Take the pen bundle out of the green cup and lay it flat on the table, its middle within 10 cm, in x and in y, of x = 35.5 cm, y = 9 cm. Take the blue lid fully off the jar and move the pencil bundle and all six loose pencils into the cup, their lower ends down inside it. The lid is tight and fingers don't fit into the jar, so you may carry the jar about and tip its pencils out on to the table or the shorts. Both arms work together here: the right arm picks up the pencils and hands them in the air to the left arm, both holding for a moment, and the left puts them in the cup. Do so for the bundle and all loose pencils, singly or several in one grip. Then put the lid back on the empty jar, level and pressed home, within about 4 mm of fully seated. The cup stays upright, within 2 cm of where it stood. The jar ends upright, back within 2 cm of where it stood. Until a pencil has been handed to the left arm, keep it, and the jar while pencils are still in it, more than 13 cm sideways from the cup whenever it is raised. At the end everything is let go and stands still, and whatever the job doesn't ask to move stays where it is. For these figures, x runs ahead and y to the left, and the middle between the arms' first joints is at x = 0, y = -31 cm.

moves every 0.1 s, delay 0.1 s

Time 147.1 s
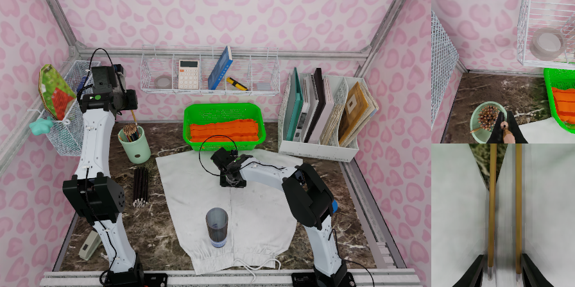C550 R513716383501592538600501493037 L417636424496559581600498506005

R502497496 L497489495502498500495
R501496496 L497489495502498500495
R500496496 L497489495502498500495
R500496497499499500486 L498494495
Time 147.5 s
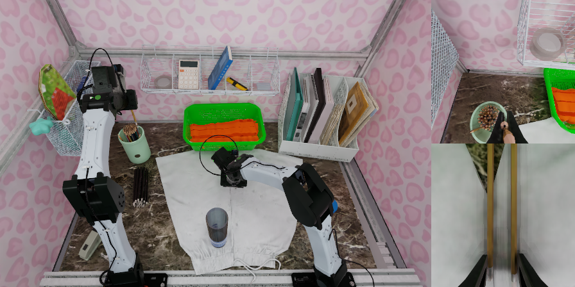C550 R513716383502592538600501493036 L417636424496559581600498506005

R500496497499500500486 L499498496
R500496497499500500480 L499506497
R500496497499500500486 L498512501
R499496497499500500484 L498516504
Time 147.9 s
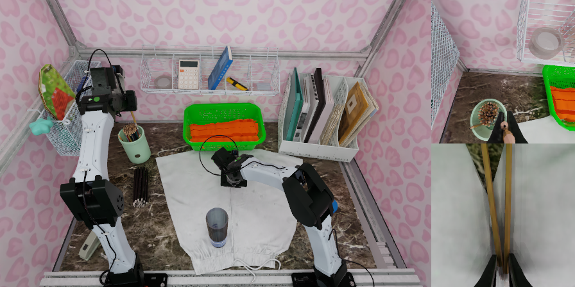C550 R513716383502593537600500493010 L417637421496559581600497506005

R499496498499500500490 L498514505
R499496498500500500491 L498512505503499501495
R499495498500500500491 L498509504504499501495
R499490498500500500491 L498515503504499501495
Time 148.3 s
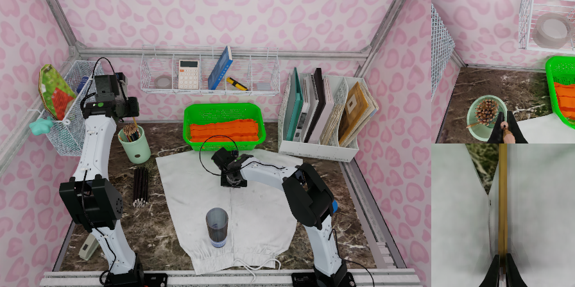C550 R513716383502593537600500493009 L417644421496561579600497507005

R499484498 L498522503504499501495
R499476498 L498530504504499501495
R498468499 L498537504503499501495
R497465500 L498551505
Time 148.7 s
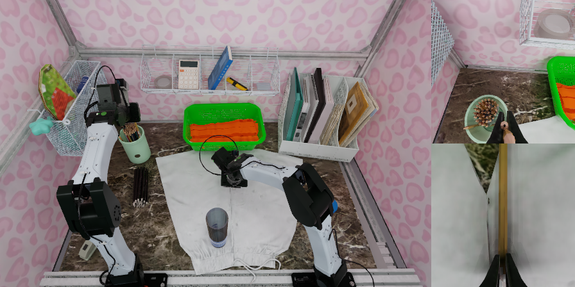C550 R514715382504594535600498493009 L417646420496554584600498507005

R496464502502500502491 L498565505496499500495
R495469502503500503491 L499576503492499499495
R495472502503500503491 L499583501489499499495
R495474502503500504491 L500560505495500499495
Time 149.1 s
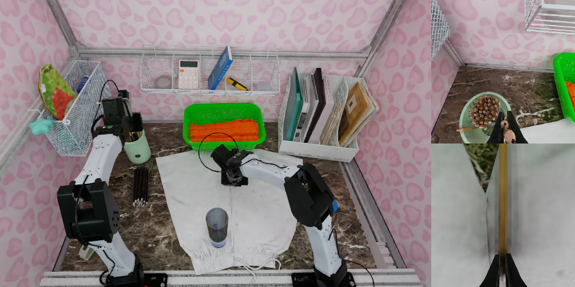C550 R515713382506594534600497493009 L416662419494557582600499509005

R494474503504500504491 L501543507
R493474504504500504491 L501534508
R493474505504500505492 L501533508
R493474505504500505491 L502533507
